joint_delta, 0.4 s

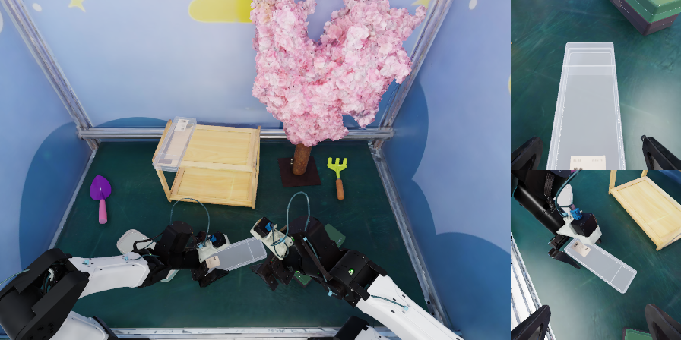R joints 43 51 48 -40 -9 -9, 182 -94 203, 42 62 -67, 83 -56 0, 91. L joints -38 89 30 13 24 21, 235 33 41, 26 -72 -64, -94 -35 1, 92. Camera -112 -62 890, 63 -1 -78, -1 -100 1

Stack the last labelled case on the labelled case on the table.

R500500500500500500501 L528358642228417414501
